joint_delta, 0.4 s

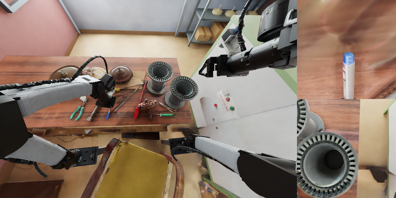R joints -13 78 99 -84 -7 -11, 279 -353 316, 46 1 -89, 0 -100 -2, 93. L joints -30 109 67 -52 0 -19, 272 152 20, -6 3 -100, -18 -98 -2, 8. Camera 53 -57 588, 41 -8 -91, -9 -99 5

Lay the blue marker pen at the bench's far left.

L679338474439474229492
